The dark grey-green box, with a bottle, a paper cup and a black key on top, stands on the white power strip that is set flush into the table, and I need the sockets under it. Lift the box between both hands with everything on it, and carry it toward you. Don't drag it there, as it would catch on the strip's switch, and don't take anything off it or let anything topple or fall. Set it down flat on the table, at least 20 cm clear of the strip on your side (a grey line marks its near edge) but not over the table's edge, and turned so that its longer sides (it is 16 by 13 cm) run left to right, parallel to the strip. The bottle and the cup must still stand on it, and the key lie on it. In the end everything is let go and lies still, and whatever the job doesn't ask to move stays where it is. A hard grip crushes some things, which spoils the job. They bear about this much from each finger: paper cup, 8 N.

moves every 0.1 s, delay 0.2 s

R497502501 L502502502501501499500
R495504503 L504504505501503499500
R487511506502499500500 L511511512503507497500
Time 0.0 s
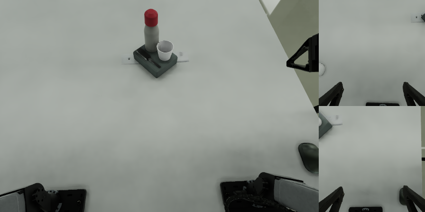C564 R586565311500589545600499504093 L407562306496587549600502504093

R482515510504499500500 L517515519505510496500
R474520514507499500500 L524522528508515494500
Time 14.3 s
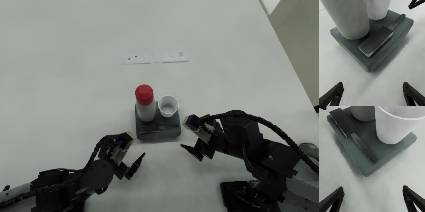C564 R528628288440569540550493587093 L483629279553556564575504434093

R500500496 L494497503502497498500
R501500495 L494497503502497498500
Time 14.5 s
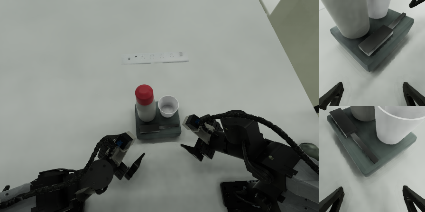C564 R528628289440569540550493587093 L483629279553556564575505434093

R501500495 L494497503502497498500
R501500495 L494497503502497498500
R501500495 L494496503502497498500
R500500496 L497495503502497498500
R500500496 L499496503502498498500
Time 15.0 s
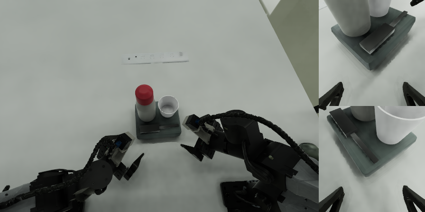C564 R528628288440570539550494587093 L482629279553555564575505434093

R500500497 L499498502
R500500497 L500499502
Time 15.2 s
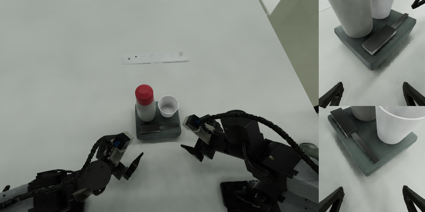C564 R528628288440570539549494587093 L481629279552555565576505435093

R500500497
R500500497
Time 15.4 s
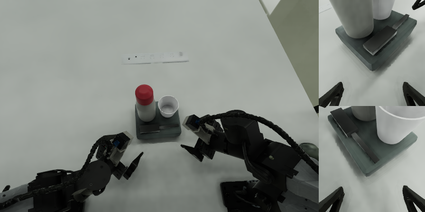C564 R528628288440570539549494587093 L481628279552554566576505435093

R500500497
R500500497
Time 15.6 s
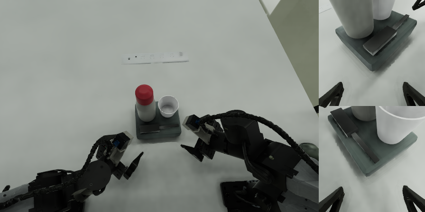C564 R528628288440570539549494587093 L481628279552554566576505435093

R500499498
hold
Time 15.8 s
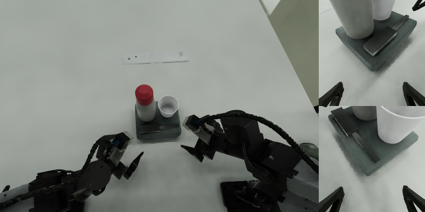C564 R528628288440570539549494587093 L481628279552554566576505436093

hold
hold
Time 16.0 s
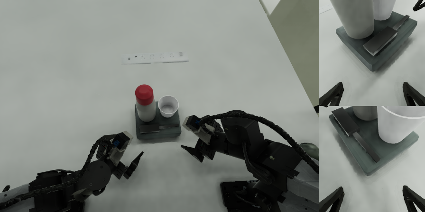C564 R528628288440570538549495587093 L481628279552553566577505436093

hold
hold
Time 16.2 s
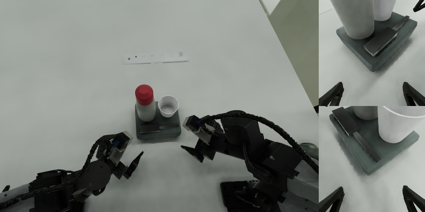C564 R528628287440570538549495587093 L481628280552553566577505436093

hold
hold
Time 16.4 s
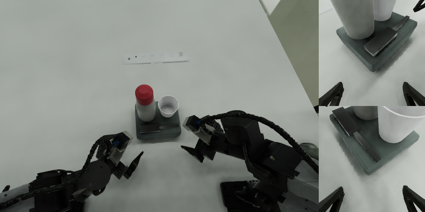C564 R528628287439570538549495587093 L481628280552553566577505436093

hold
hold
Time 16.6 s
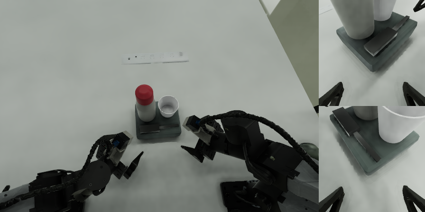C564 R528628287439570538549495587093 L481628280552553566577505436093

hold
hold
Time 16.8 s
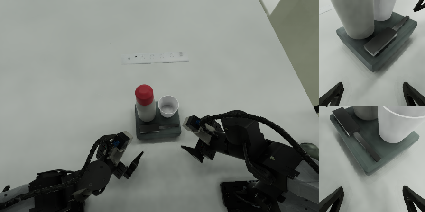C564 R528628287439570538549495587093 L481628280552553566577505436093

hold
hold
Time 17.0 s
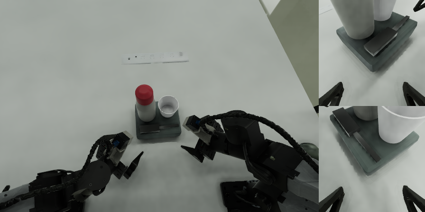C564 R528628287439570538549495587093 L481628280552553566577505436093

hold
hold
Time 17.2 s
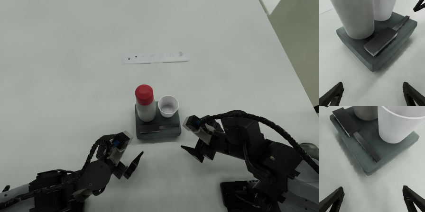C564 R528628287439570538549495587093 L481628280552553566577505436093

done
